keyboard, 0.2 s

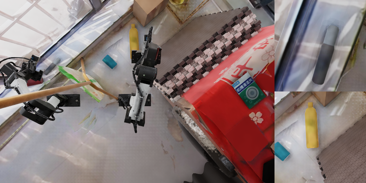R 79 1125 118, 1 89 45, 100 -1 -1, 94. L -560 1367 47, 18 91 37, 89 1 -45, 76. Camera 852, 3 100 -7, 100 -3 0

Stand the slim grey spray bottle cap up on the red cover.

L> a5 f27 s6 k1 e3
